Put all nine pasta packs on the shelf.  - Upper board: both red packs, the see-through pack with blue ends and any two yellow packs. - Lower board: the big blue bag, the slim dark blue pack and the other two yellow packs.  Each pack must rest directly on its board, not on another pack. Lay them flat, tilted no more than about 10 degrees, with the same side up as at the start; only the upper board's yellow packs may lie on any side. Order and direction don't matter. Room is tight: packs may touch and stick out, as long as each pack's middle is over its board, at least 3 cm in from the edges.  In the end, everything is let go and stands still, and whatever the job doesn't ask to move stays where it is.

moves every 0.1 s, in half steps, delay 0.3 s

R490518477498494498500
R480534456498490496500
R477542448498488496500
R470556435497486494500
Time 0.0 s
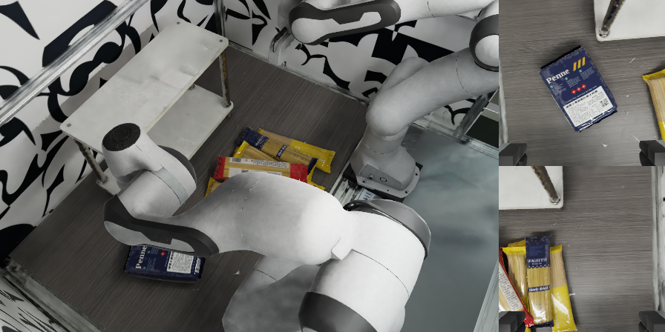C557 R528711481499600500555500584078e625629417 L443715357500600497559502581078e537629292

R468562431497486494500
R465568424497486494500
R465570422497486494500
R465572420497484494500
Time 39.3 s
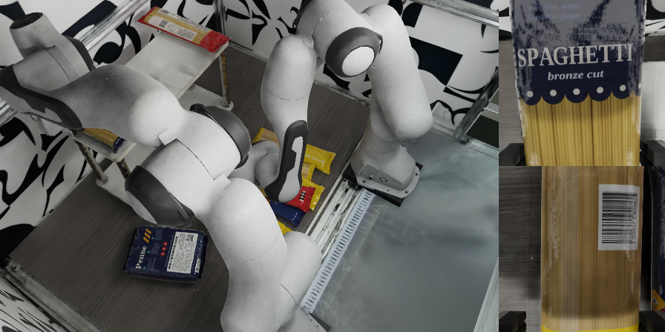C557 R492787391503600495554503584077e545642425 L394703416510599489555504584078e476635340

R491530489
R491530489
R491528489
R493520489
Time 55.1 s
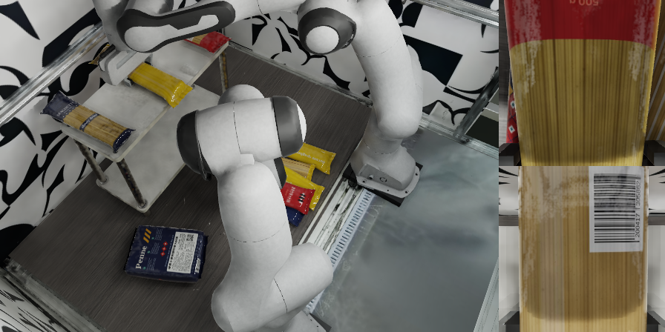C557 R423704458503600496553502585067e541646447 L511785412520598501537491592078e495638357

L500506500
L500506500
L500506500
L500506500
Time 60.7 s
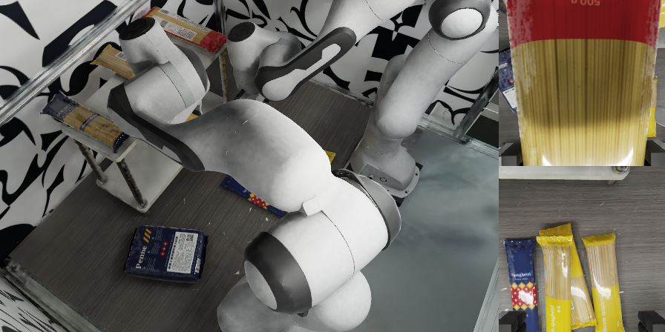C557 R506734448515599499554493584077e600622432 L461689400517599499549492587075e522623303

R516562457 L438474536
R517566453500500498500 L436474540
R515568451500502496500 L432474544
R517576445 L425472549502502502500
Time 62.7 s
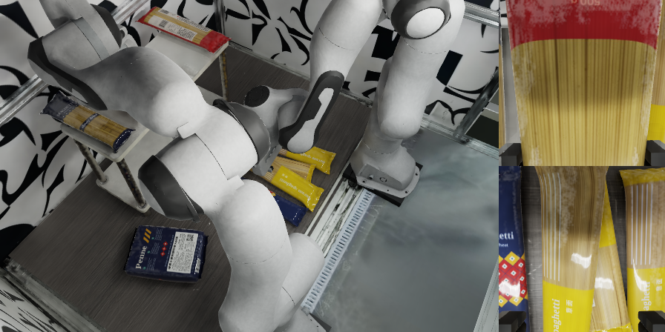C557 R519767429521598499550490586077e579624434 L414692434516599501550491586075e482633341

L486456497
L488456495
L488456495
L493456491
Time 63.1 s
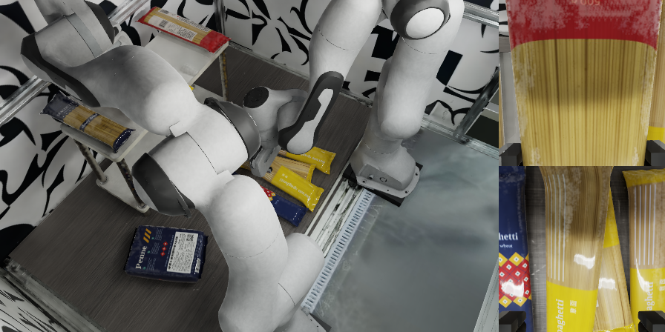C557 R518767428521598499551490586077e579624434 L410692437516599501551491586075e478636344

L497454488
L499454488
L499456488
L499456488
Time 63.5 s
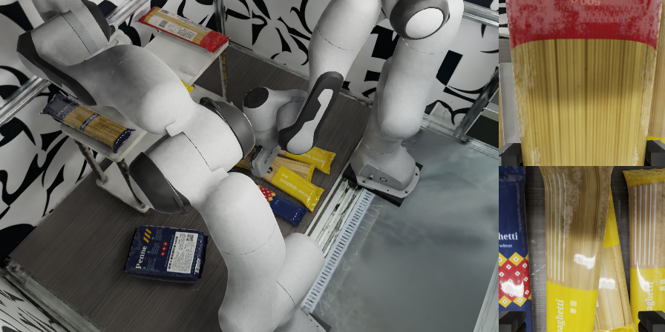C557 R518767428521598499550490586077e578624434 L409692438517599500551491585075e476638346

L499456488
L499460488
L501470488
L505486488
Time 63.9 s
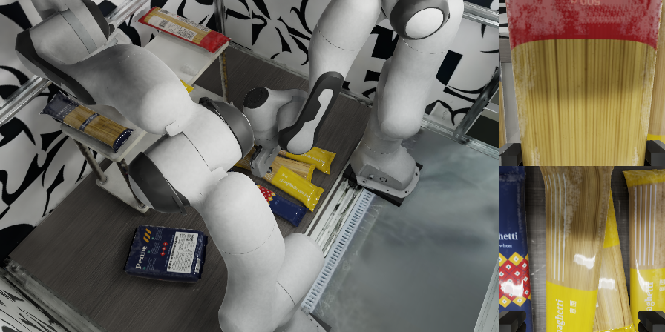C557 R518767428521598499550490586077e578624434 L408691438517599499552492585075e476638346

L509496491
L511502495
L510504497
L508502497
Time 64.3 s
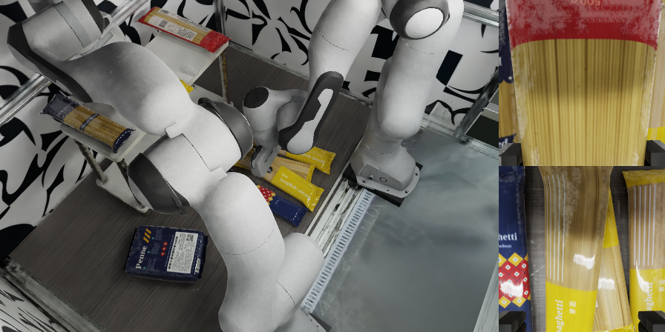C557 R518767428521598499550490586077e578624434 L407686437516599500551492586075e475638346

L507504495
L505504494
L503502494
L502500496
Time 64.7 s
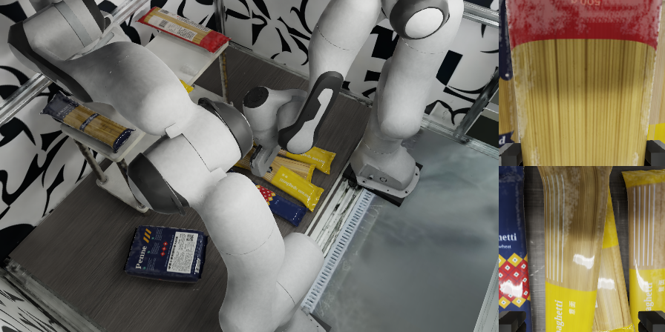C557 R518767429521598499550490586077e578624434 L408686438517599500552491585075e475638346

L500500498
hold
hold
hold
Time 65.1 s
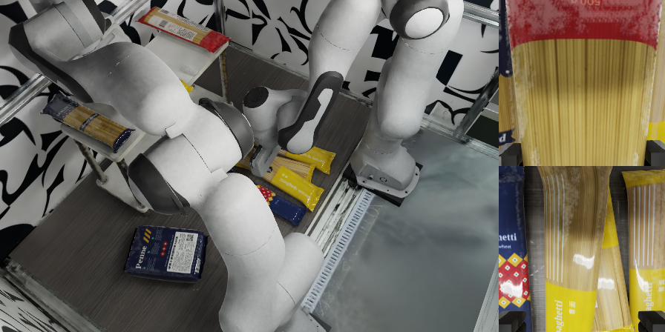C557 R518767429521598499550490586077e578624434 L408687437517598499552492585075e476638345

L498502504
L498502504
L498500504
L498500504
hold
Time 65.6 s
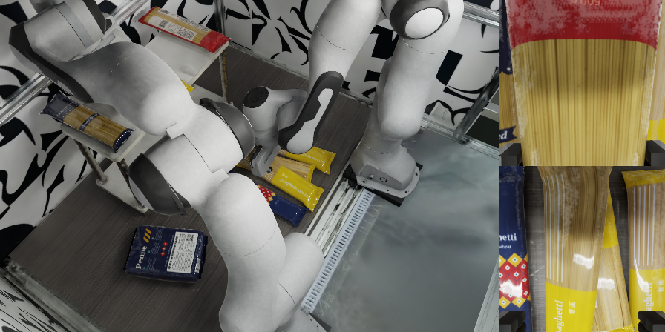C557 R518767429521598499550490586077e578624434 L409687436517598499552492585075e476637345

hold
hold
hold
R499518494504502498500
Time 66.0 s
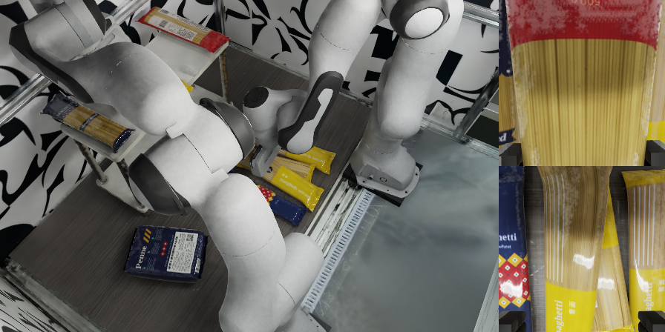C557 R518767429521598499550490586077e578624434 L408687437517599500552492585075e476637345

R495534489509502495500
R492560481513506493500
R485580470515508489500
R489586471511508493500
R494584475505506494500
R498568484
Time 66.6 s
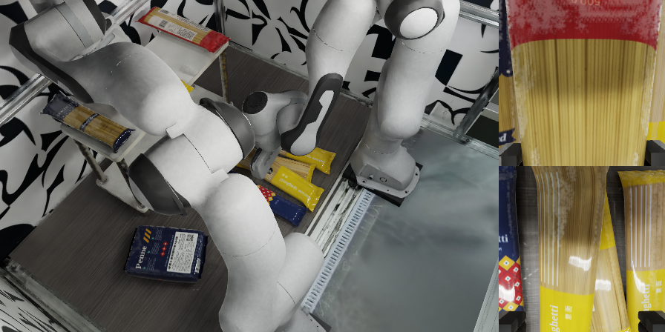C557 R519769429523597505550484585077e574625435 L408687437517599500552492585075e476637345

R499552492
R497538494
R497528492
R497524490
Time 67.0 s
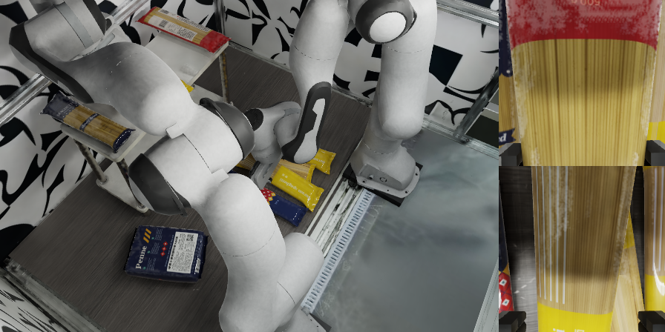C557 R519779427526596508551479583077e563630436 L408687437517599500552492585075e476637345

R497522490
R499522490 L500526502500500498500
R499522490 L502546502498500496500
R499520492 L502550502
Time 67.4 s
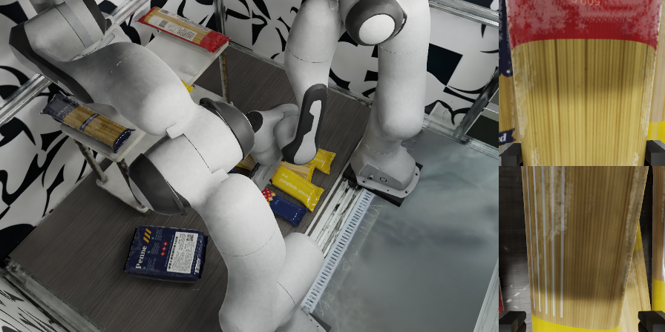C557 R519782427526596508552479583077e559631437 L408687437517599500552492585075e476637345

R499520492 L502556502
R499520492 L500550502
R499520490 L500544502
R501518490 L500538502
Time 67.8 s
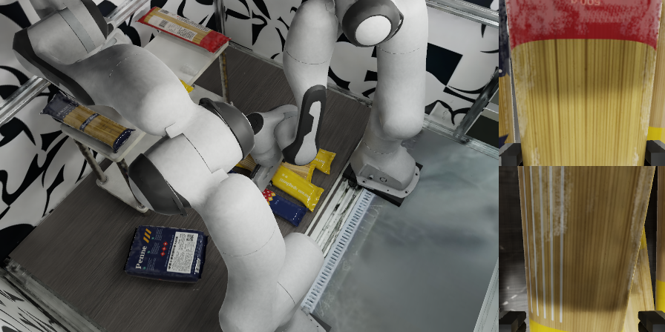C557 R519784427526596508552479583077e557632437 L409692437518598499551492585075e476637345

R501518490 L498532502
R499516492 L498522502
R501518492 L498520502
R501520492 L498520502
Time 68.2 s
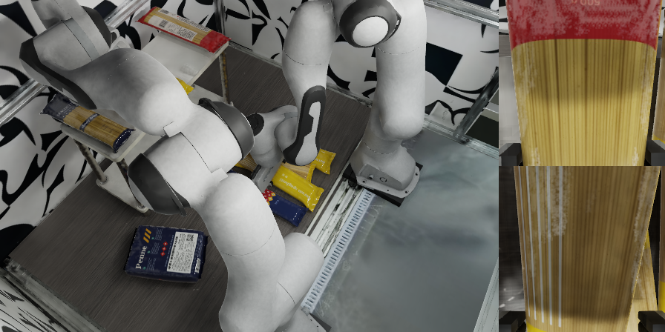C557 R520784427526596508552479583077e557633437 L409697437518598498551492585075e476638345

R503522492 L498524502
R503522494 L498526500
R503520494 L498522500
R503518494 L498516500
